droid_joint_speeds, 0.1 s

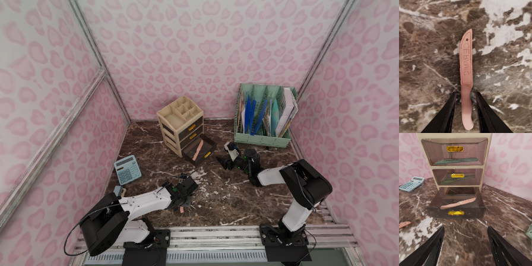R joints 26 101 35 49 -20 -6, 374 -60 110, 66 70 -28, 73 -69 -1, 75. L joints -49 75 31 -33 -12 -40, 170 156 18, 29 -4 -96, -14 -99 0, 37. Camera -119 63 884, 64 0 -77, -1 -100 -1

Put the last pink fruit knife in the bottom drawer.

[0.00, 0.00, 0.00, 0.00, 0.00, 0.00, 0.21, 0.00, 0.00, 0.00, 0.00, 0.00, 0.00, 0.65]
